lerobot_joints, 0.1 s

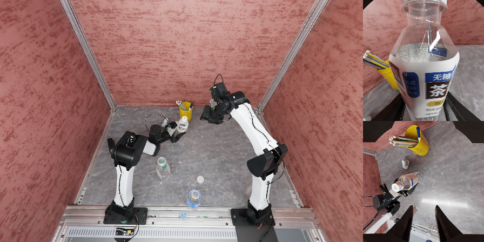R joints 25 114 129 -78 -11 37, 402 -81 262, 33 34 -88, -10 -92 -39, 40. L joints -17 122 53 62 37 14, 454 47 106, 56 -82 -11, -82 -54 -19, 60. Camera -118 51 875, 64 -1 -77, 1 -100 2
{"right_j1.pos": 24.6, "right_j2.pos": 114.0, "right_j3.pos": 128.6, "right_j4.pos": -77.9, "right_j5.pos": -10.7, "right_j6.pos": 37.4, "right_grip.pos": 44, "left_j1.pos": -17.0, "left_j2.pos": 122.4, "left_j3.pos": 53.4, "left_j4.pos": 61.6, "left_j5.pos": 37.3, "left_j6.pos": 14.5, "left_grip.pos": 66}

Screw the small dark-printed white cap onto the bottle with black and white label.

{"right_j1.pos": 25.0, "right_j2.pos": 113.2, "right_j3.pos": 128.6, "right_j4.pos": -78.5, "right_j5.pos": -10.4, "right_j6.pos": 10.9, "right_grip.pos": 44, "left_j1.pos": -14.5, "left_j2.pos": 122.9, "left_j3.pos": 50.3, "left_j4.pos": 68.6, "left_j5.pos": 40.4, "left_j6.pos": 5.5, "left_grip.pos": 21}
